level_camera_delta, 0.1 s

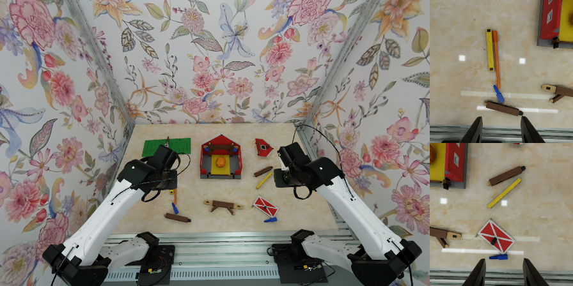R 271 642 358, -1 90 43, 100 -1 5, 37. L -181 644 346, -1 91 42, 100 -2 7, 37. Camera 872, 1 76 65, 100 -1 0

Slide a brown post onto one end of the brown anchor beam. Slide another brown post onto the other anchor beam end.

R496518518498471497499 L502525487488479493499
